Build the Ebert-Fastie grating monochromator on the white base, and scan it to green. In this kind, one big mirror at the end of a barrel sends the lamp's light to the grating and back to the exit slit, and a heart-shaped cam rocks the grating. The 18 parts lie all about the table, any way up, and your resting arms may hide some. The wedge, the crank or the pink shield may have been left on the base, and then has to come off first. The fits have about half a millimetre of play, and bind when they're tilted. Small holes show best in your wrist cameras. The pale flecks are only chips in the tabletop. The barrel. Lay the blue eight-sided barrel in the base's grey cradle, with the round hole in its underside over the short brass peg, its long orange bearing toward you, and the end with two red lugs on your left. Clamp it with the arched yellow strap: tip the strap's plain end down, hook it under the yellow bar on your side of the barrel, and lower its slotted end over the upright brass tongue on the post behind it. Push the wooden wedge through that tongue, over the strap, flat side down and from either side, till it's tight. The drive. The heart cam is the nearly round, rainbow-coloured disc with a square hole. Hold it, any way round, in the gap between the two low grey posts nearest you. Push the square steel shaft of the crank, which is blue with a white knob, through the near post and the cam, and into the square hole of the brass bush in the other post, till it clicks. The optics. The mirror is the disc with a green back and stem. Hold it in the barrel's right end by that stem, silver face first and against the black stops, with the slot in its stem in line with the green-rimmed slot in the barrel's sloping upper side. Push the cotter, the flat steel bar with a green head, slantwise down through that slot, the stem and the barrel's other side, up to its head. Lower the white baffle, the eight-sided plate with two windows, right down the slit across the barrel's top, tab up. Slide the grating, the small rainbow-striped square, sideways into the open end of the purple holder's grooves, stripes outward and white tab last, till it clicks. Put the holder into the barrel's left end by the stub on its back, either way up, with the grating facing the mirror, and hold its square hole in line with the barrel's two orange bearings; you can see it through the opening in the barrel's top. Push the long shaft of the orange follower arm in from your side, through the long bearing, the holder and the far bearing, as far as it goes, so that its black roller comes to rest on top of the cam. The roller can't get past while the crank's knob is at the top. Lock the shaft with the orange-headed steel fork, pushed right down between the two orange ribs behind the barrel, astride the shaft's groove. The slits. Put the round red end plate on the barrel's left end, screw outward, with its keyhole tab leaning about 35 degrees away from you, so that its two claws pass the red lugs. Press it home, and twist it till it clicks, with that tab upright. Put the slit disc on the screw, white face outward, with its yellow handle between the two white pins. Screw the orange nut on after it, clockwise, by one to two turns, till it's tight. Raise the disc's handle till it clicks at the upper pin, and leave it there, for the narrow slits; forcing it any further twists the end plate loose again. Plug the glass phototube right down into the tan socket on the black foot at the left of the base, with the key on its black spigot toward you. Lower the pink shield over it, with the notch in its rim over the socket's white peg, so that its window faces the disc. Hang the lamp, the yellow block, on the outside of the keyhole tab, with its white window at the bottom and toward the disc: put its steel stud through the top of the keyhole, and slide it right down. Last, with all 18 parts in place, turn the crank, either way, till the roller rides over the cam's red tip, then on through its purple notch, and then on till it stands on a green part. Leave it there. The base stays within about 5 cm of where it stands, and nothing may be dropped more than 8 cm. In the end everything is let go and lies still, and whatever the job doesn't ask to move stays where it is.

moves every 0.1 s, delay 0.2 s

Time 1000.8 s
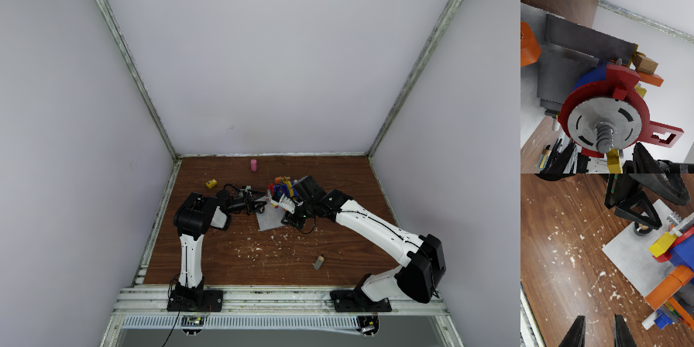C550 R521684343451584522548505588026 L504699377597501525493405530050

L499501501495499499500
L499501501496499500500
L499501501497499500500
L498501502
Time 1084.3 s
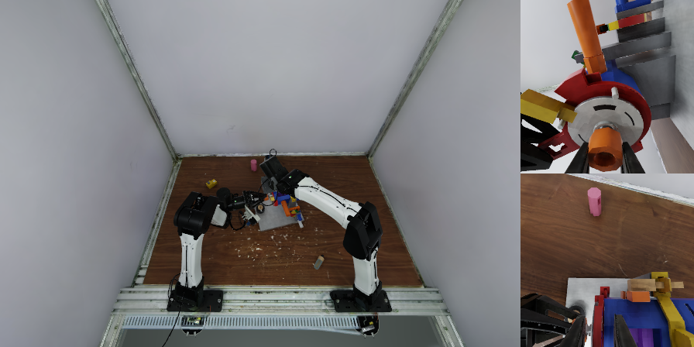C550 R508682388488575565597496523026 L504700382597500525494597524028

R499504498 L505499497514501503490
R499504498 L505499497514501503490
R499504498 L505499498514501503490
R499503499 L505499497514501503490
R500502499 L505499498514501503490
L505499497514501503490
R500501499500501500474 L505499497514501503490
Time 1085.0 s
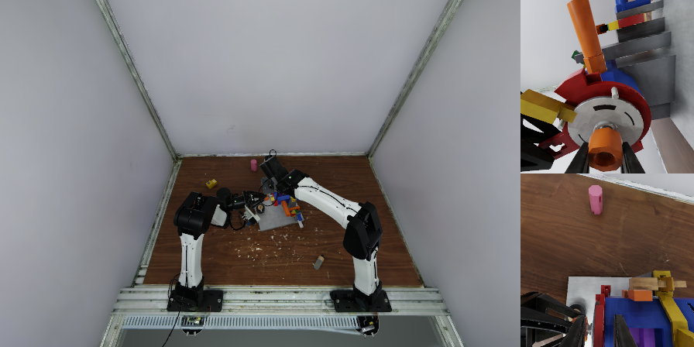C550 R508683387487576564597497523026 L504700382597500525494597524028

R500500500500501500474 L505499498514501502490
R500500500500501500491 L505499497513501503490
R500500500500501499495 L505499497513501503490
R500500500500501499495 L505499497513501502490
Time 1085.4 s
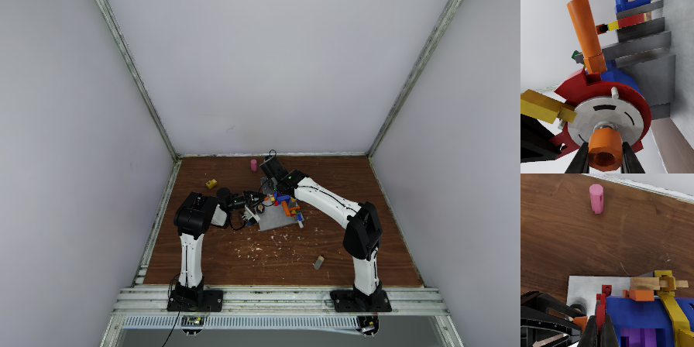C550 R508683387487576564597497524006 L504700382597500525494597524028

R500500500500501499495 L505499497513501502490
L505499497513501502490
L505499497513501502490
L505499497513501502490
L505499497513501502490
R502500501 L505499498513501502490
L505499497513501502490
L505499497513501502490
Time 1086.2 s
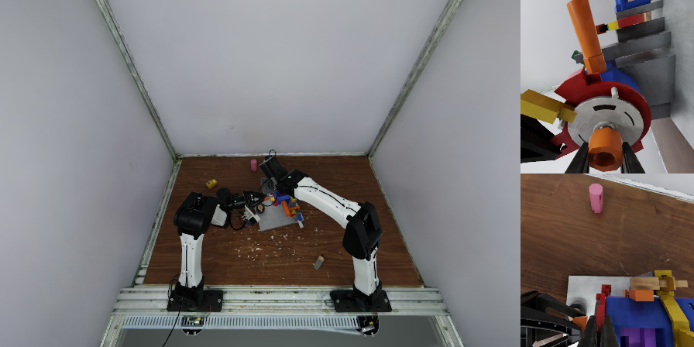C550 R508683387487576564597496523006 L504700382597500525494597524028

L505499497513501502490
L505499497513501502490
L505499497513501502490
L505499497513501502490
L505499497513501502490
L505499497513501502490
L502499498507501501517
L499499499501500500517
L499499499498500499512
L499493499
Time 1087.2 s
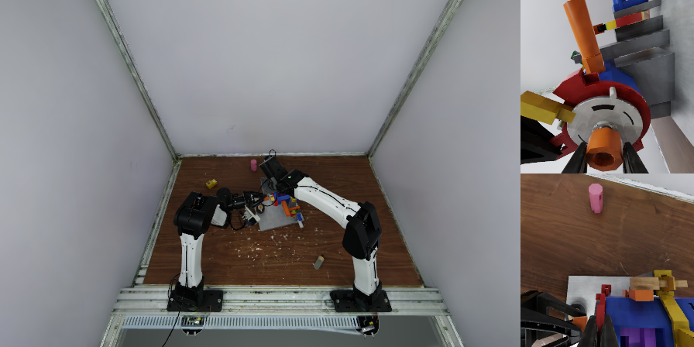C550 R508683387488576564597496523006 L504700382597500525493596526038

L500492499
L500492499
L501492499
L501492498
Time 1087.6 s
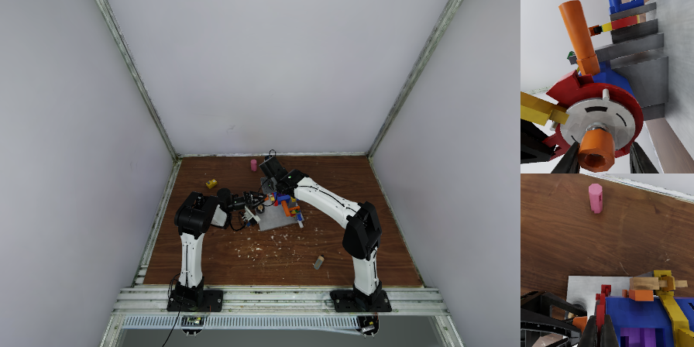C550 R508683387488576564597496523006 L504701382597501525493597523044

L501492499
L500492499
L500492499
L500492499
L501492498
L501492498
L501492499
L500492499
R501500498502499502495 L500492499
R503500496504499504495 L500492499
R503499494507498504495 L501492499503501499500
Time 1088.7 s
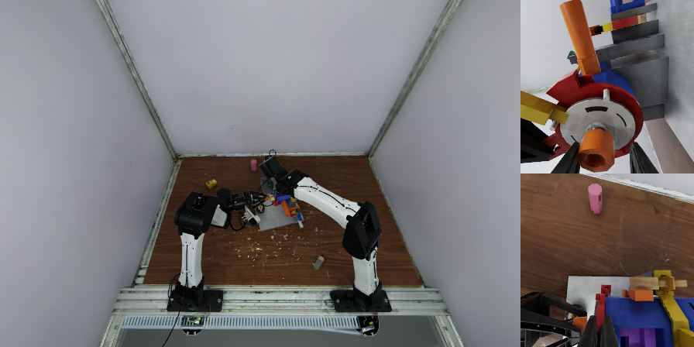C550 R508683387488576564597496523006 L504701382597501525493597522044

R502498492508498504495 L501492499503501499500
R501498492509498503495 L501492499503501499500
R501498491509498503495 L500492499503501499500
R501499491509498502495 L500492499
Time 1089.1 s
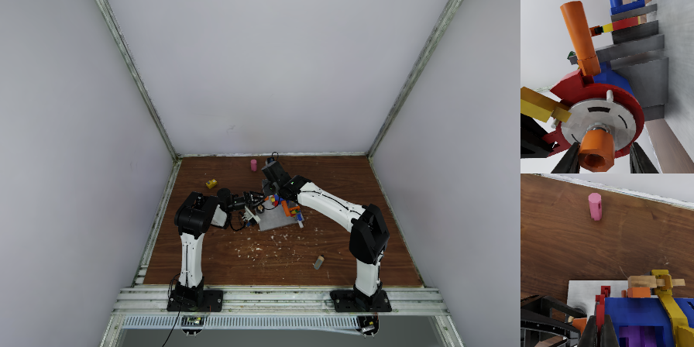C550 R509683386485570570598498522006 L504701381597501525493597522044

R502499492510498502495 L500492500
R502499492510498502495 L501492499
R502499492510498502495 L501492499503500499500
R502500491510498502495 L501492499503500499500
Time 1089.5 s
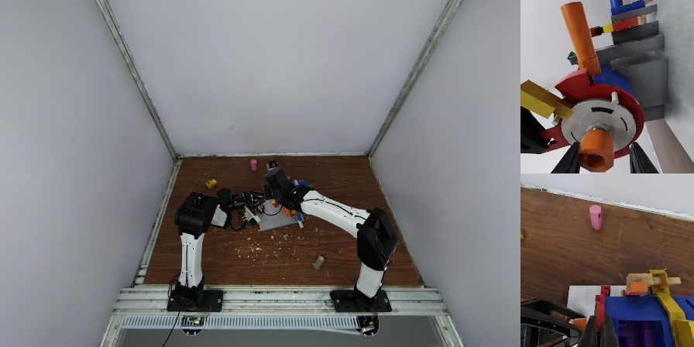C550 R509683385484561577598499521006 L504701381597501525493597522044

R502500491510497502495 L501492500503500499500
R501500491510497502495 L500492500503500499500
R501500491509497502495 L500492500503501499500
R500500493506497501495 L500491500503501499500
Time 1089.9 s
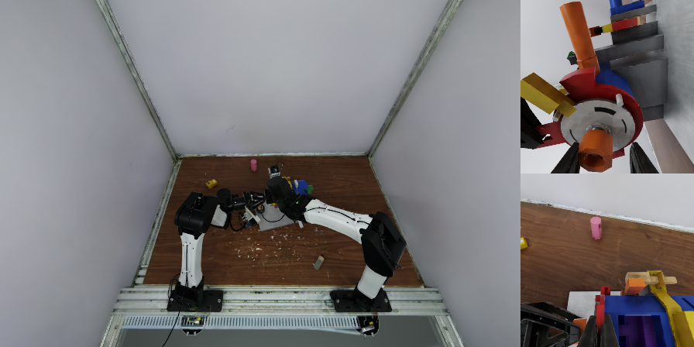C550 R510682383482551584598499521006 L504702381597501525493597522044

R500500495503497501495 L501492499503501499500
R501501495 L501492499503501499500
R500501495500497499495 L501492499503501499500
R500501494499497499495 L501492500503501499500
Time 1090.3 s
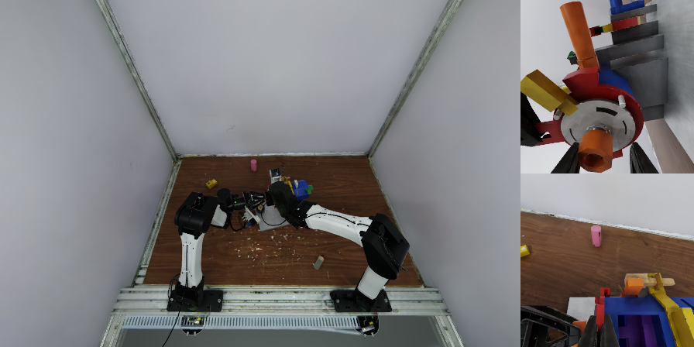C550 R510682382482545587598499521006 L504702381597501525493597522044

R500501494499497499495 L501492500503501499500
R500501494499497499495 L501492500503501499500
R500501495499497499495 L501492500503501499500
R501501495499497499495 L501492500503501499500
R501501495499497499495 L501492500503500499500
R500501495499497499495 L500492500
R500501494499497499495 L500492500
R500501495499497499495 L500492500
R501501495499497499495 L500492499504501500508
R501501495499497499495 L499492497505502500508
R500501495499497499495 L499493498504502500505
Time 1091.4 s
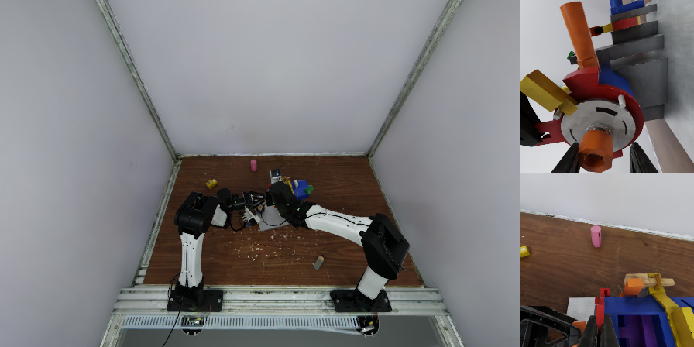C550 R510682382482545588598499521006 L504702381597501525493597522046

R500501494499497499495 L500493498504502500500
R500501495499497499495 L500493498485501495500
R501501495499497499495 L500493498466501491500
R501501495499497499495 L500493498450501487500
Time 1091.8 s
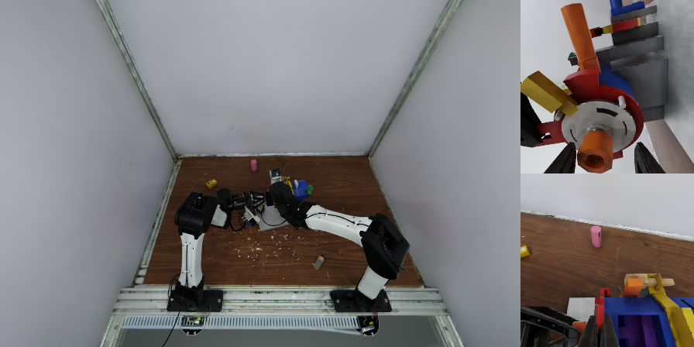C550 R510682382482545588598499521006 L504702381597501525494597521052

R500501495499497499495 L500493498442501484500
R500501494499497499495 L500492498437501483500
R500501495499497499495 L500492498435501483500
R501501495499497499495 L500492498434501482500
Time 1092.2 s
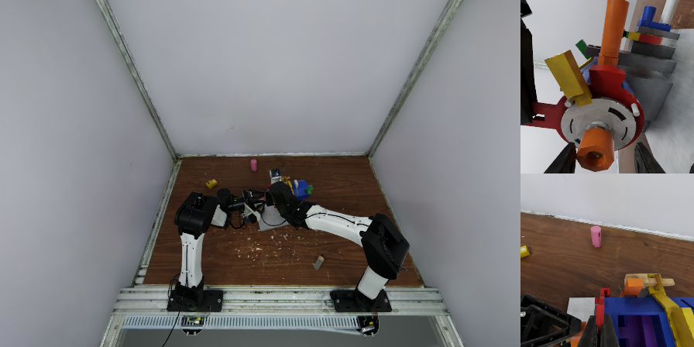C550 R510682382482545588598499521006 L504702381597501525505597477052

R501501495499497499495 L500492498434501482500
R500501495499497499495 L500492498433501482500
R500501495499497499495 L500492498434501482500
R500501495499497499495 L500492498434501482500
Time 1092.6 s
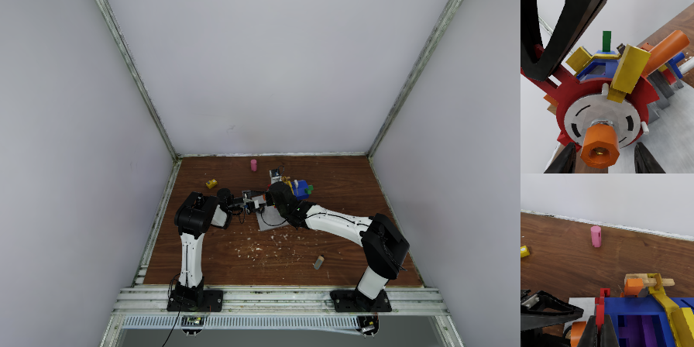C550 R510682382482545588598499521006 L504703381597501526519561423052

R501501495499497499495 L500492498434501482500
R500501495499497499495 L500492498434501482500
R500501495499497499495 L500492498434501482500
R500501495499497499495 L500492497453501487500
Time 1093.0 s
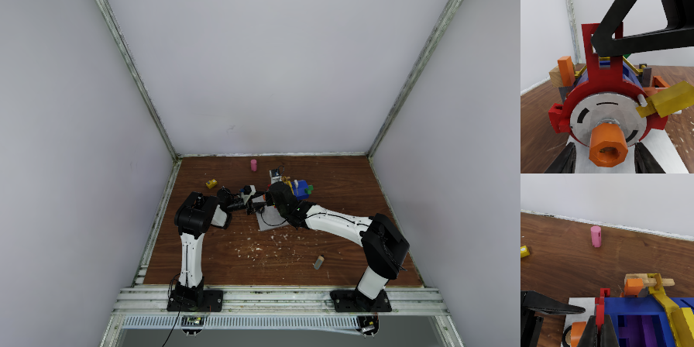C550 R510682382482545588598499521006 L504703380597502526526497403052

R500501495499497499495 L500492497472501492500
R500501495499497499495 L500492497488501496500
R500501495499497499495 L500491497496501498500
R501501495499497499495 L500491497
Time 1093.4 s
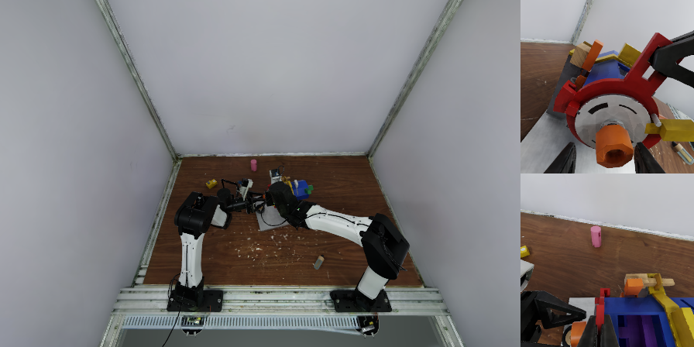C550 R510682382482545588598499521006 L504703380597503526524450416052

R501501495499497499495 L500490498
R500501495499497499495 L501490498503501499500
R500501496 L500490498504501499500
R500502496 L500490498504501499500
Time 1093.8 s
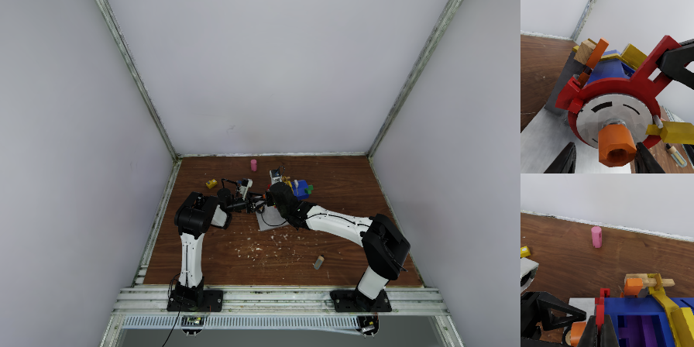C550 R510682382481544588598500521006 L504703380597503526523446419052

R500502496 L500490498505501500500
R500502496 L500490498505501500500
R500501496 L500490498505501500500
R500502496 L500489498505501500500
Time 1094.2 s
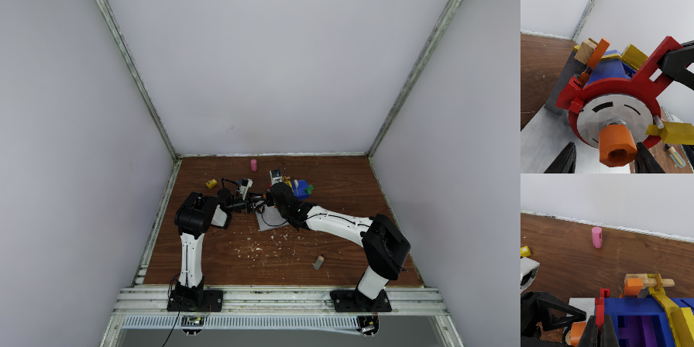C550 R510682382481544588598500521006 L504703379597503526523445420052

R500502496 L501489498506501499500
R501502497 L501489498506501499500
R501502497 L500489498506501499500
R500501497 L500489498506501499500
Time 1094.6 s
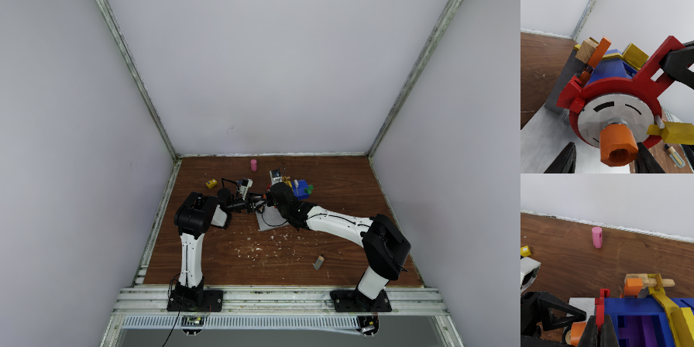C550 R510682382481544588598499522006 L504703379597503526523445420052

R500501496 L500489498506501499500
R500502496 L501490498506501499500
R500501497 L501490498506501500500
R501502497 L501491499506501500500
R501502497 L501491499506501500500
R500502497 L501491499505501500500
R500501497 L501491499505501500500
R500502497 L500491499505501500500
R500501497 L500491499505501500500
R500501497 L500491499505501500500
R500502497 L501492499505501500500
R500501497 L501492499505501500500
R500501497 L500493499505500500500
R500502497 L500494500504500500500
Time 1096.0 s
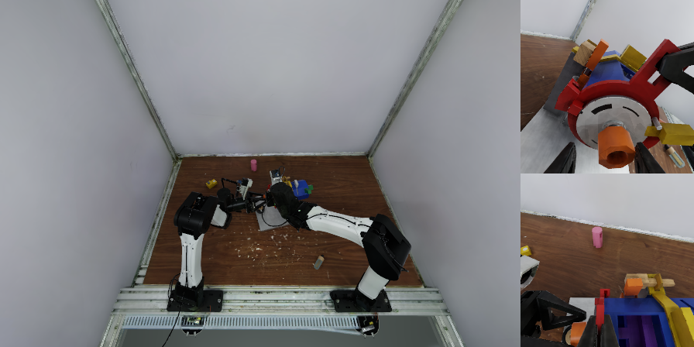C550 R510682382480544588598499522006 L504703379597503525523445419052

R500502497 L500494500504500500500
R500501497 L500495500504500500500
R501502497 L500495500504500500500
R501502497 L500495500504500500500
R500502497 L500495500504500500500
R500502497 L500495500504500500500
R500502497 L500495500503500500500
R500502497 L500495500
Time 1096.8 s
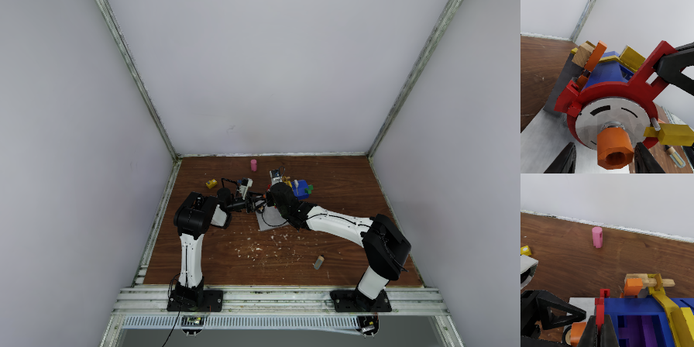C550 R510682382480544588598499522006 L504702379597503525523446419052

R500502497 L500497500
R500502497
R500501497
R500501497 L500500500501500500462
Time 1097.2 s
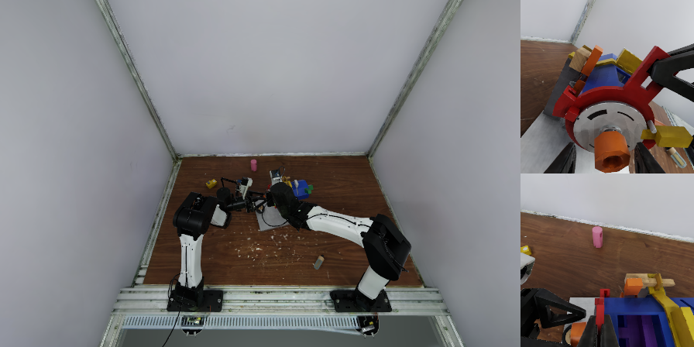C550 R510682382480544588598499522006 L504701380597502525523448418052

R500501498 L500500500501500500462
L500500500500500500480
L499502502499499500488
L499502502499498500488
